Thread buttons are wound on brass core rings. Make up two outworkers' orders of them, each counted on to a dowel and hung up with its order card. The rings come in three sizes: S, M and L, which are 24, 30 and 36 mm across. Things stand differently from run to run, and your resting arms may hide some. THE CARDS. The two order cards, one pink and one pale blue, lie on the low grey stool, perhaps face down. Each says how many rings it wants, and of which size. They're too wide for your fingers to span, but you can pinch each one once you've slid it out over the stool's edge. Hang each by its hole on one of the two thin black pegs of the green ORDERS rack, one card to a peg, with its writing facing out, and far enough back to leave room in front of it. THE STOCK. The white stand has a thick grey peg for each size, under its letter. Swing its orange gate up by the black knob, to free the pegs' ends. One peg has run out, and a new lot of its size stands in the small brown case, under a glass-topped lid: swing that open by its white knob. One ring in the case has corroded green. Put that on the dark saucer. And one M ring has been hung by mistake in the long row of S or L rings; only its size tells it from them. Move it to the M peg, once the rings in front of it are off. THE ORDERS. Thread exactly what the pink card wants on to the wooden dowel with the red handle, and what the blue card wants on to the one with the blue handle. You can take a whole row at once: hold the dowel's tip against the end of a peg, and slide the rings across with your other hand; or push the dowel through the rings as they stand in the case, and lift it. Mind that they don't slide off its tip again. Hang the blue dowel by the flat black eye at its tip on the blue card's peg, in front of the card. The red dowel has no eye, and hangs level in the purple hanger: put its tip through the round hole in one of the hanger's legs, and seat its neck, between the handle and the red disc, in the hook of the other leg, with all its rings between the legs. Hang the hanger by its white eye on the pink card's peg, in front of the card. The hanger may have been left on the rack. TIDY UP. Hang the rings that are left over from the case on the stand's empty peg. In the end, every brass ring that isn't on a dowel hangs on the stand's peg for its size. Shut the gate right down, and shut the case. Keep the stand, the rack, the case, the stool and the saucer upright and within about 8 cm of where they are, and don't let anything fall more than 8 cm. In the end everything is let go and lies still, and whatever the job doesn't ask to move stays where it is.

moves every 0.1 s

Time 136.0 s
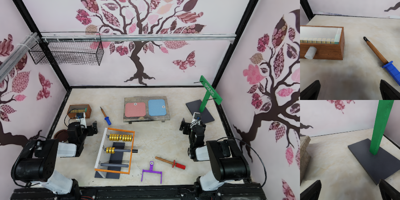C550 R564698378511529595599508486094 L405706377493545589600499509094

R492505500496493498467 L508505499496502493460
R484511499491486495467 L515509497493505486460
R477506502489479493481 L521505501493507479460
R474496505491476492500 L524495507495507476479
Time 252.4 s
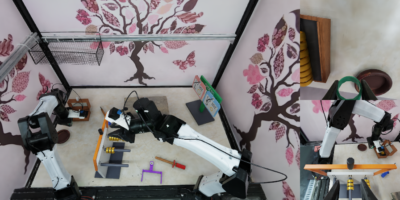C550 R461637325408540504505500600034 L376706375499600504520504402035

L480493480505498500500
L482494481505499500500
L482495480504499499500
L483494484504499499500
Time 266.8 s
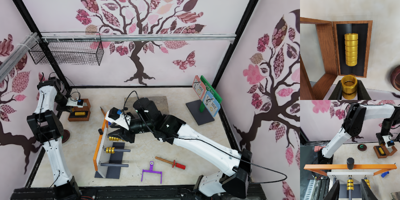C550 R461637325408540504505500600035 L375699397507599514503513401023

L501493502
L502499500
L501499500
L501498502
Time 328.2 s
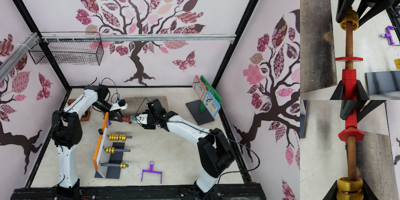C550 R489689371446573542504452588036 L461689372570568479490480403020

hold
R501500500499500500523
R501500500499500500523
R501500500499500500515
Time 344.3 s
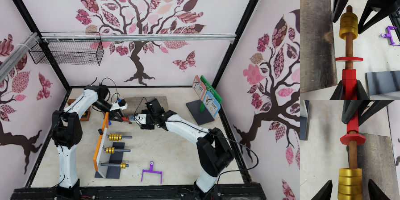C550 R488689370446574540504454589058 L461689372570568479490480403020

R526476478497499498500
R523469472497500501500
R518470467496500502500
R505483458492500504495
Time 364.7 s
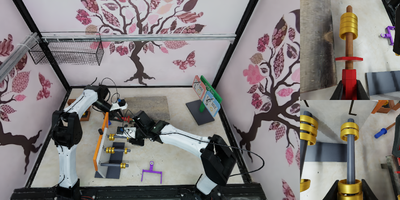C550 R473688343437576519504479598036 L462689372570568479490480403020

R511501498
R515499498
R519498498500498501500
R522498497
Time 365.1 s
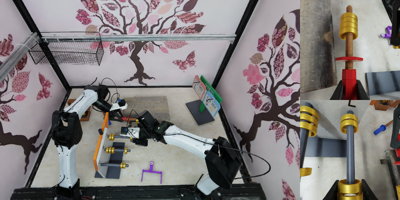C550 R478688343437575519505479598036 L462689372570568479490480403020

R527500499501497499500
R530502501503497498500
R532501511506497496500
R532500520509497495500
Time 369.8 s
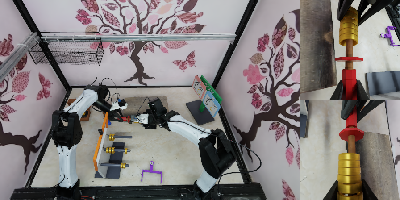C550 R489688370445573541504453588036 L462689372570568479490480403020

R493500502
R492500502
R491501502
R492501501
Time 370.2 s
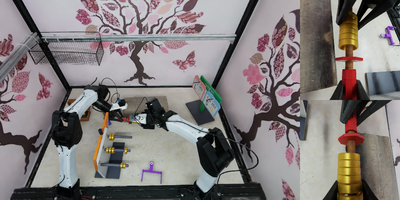C550 R487689371445573542505453588036 L462689372570568479490480403020

R495501500500499500500
R497500500
R498499500
hold
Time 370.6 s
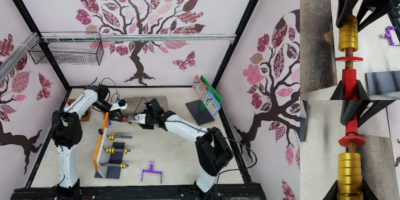C550 R486689371445573541504453588036 L462689372570568479490480403020

hold
hold
R499499500500499500523
R499499500500500500523
R500500500500500500515
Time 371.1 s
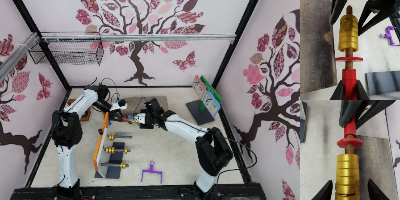C550 R486688371445572542504452588057 L462689372570568479490480403020

R501503498
R502504499
R502504499
R508501493498500498500
R514498488497499497500
R521489483496499497500
R528479478497499498500
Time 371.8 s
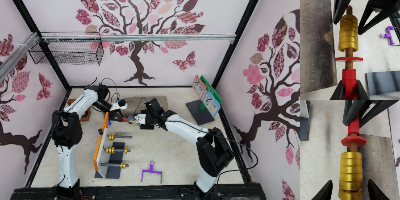C550 R487687369446574540503454589057 L462689372570568479490480403020

R524468474496501501500
R520465472495503503500
R503465471490506506495
R490462472487508509495
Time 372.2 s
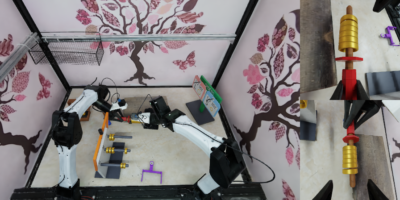C550 R491677364444573540508456590055 L462689372570568479490480403020

R473453473486509513490
R464446471487509515490
R460444471487508515490
R459447473487508515490
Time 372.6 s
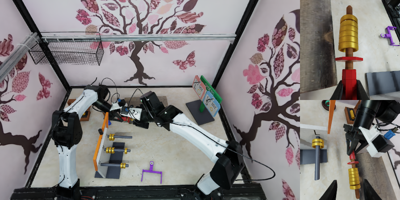C550 R477658355434566537518466592041 L462689372570568479490480403020

R459451475485509514490
R458457477484510513490
R457461476483510513490
R455462476484510514490
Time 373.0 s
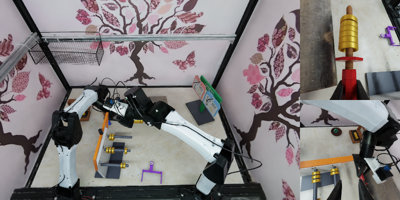C550 R460641347425558532525481595026 L462689372570568479490480403020

R463477481486510512490
R473490487489509510490
R482500494491509507490
R485499500494508507492
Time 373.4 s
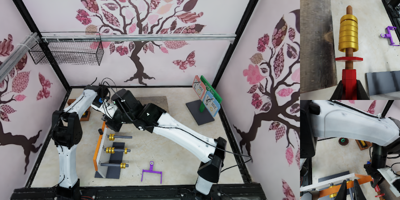C550 R450637340421554530531494595011 L462689372570568479490480403020

R486499501496506507494
R487499501497505506495
R489499501498504505500
R490501501498504504500
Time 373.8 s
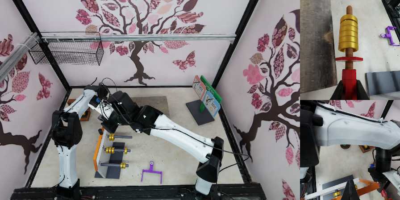C550 R447637339420551530534499594000 L462689372570568479490480403020

R491502501499504503500
R493504501499503502500
R495505500
R497505502
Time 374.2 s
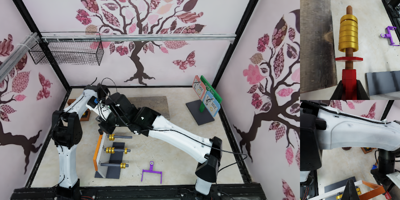C550 R445637338419551530535500594000 L462689372570568479490480403020

R498506503
R499504503
R499504503
R499504503
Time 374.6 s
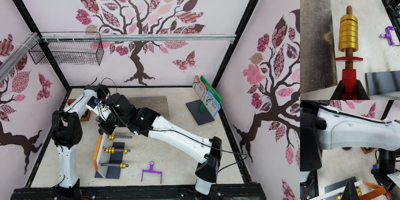C550 R444637338419550530535501594000 L462689372570568479490480403020

R499504503
R500504503
R500502502
hold
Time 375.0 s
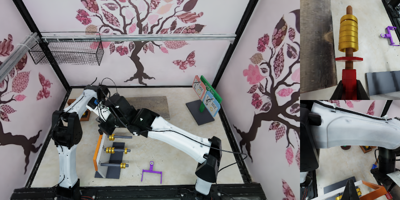C550 R444639339420551531537500593000 L462689372570568479490480403020

R500498501
R500498500
hold
hold
R498500501501499502500
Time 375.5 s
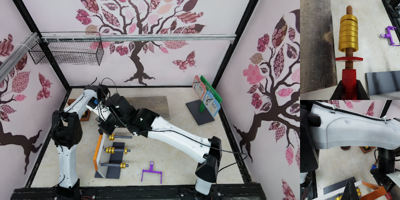C550 R444639339420550532537500593000 L462689372570568479490480403020

R496501502502499504500
R500510502502499503500
R506516502
R517515499501499501500
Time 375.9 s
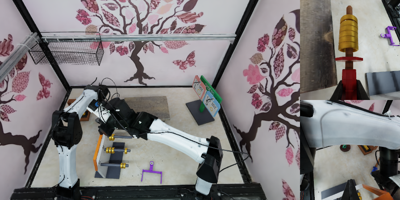C550 R443642340418546533537500593000 L462689372570568479490480403020

R527523496499498497500
R535529495498498494500
R538534495497498493500
R539539495497497492500
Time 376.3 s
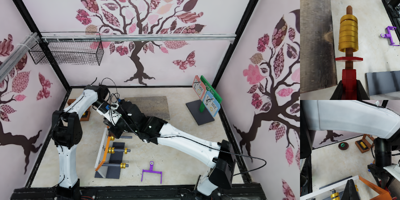C550 R452646339417545534538499592000 L462689372570568479490480403020

R537541496497497492500
R534541496497497493500
R531541496497497493500
R528543497497498494500
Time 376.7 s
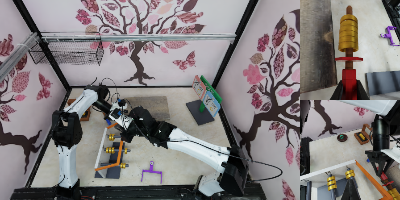C550 R462655338419548533537499593000 L462689372570568479490480403020

R525544498498498494500
R521544498499498495500
R517542499499498497500
R512537500500499499500
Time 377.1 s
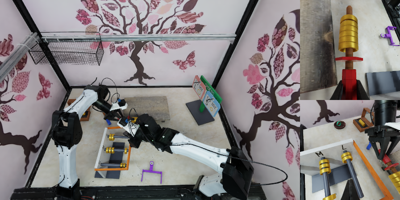C550 R470671338423555532538500592000 L462689372570568479490480403020

R508530501
R503527502503498502500
R501528503503498502500
R499531502501498500500
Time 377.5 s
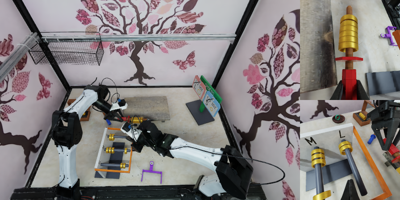C550 R471682338423555532538500592000 L462689372570568479490480403020

R499534500
R501529498499498498500
R505530496497498495500
R508530494495498492500
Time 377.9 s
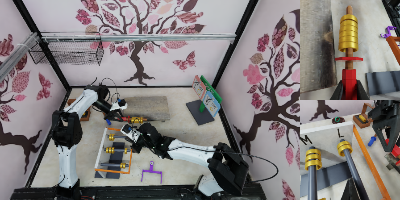C550 R469684339420550534538498593000 L462689372570568479490480403020

R510531494494498491500
R514529490492498488500
R517527488490499486500
R521514487490498486500
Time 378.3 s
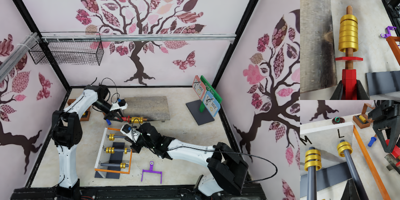C550 R469684339420550533538498593000 L462689372570568479490480403020

R524502486491498487500
R533485484493499490500
R539469484496499495500
R530469488
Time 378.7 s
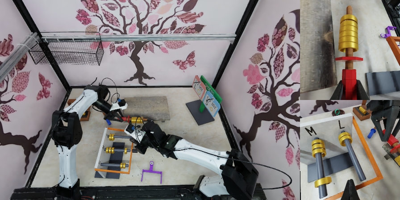C550 R478680336424557532539500592000 L462689372570568479490480403020

R518475492500498500500
R507489495499497498500
R504499496498497497500
R503497497499497498500
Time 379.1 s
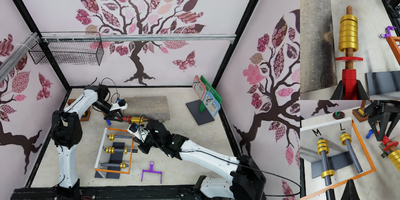C550 R480677335425558532539500592000 L462689372570568479490480403020

R502494499
R501493499
R501493499
R500495499
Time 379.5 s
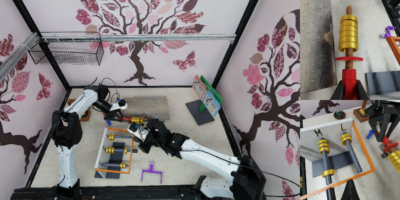C550 R481676334424558530537500593000 L462689372570568479490480403020

R501498499
hold
hold
R500498500
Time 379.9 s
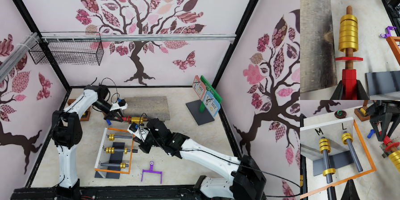C550 R481676334424559529536500593000 L462689372570568479490480403020

R500498500
R500498500
R500498500
hold
hold
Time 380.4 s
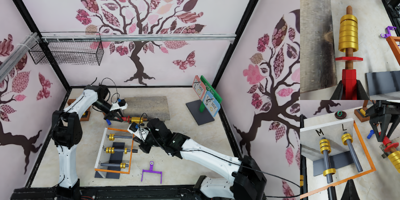C550 R481676334424558529536500593000 L462689372570568479490480403020

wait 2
R511508493498497495534
R522515486496493490534
R527519483495491488521
R534523481496492486500
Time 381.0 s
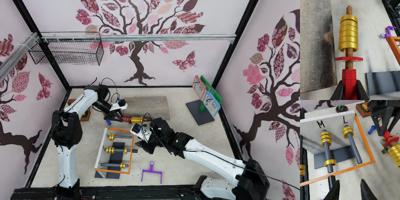C550 R486677332427563526533499594034 L462689372570568479490480403020

R539527480496493485500
R536526482497494486500
R534536476495494485500
R530546470493493483500
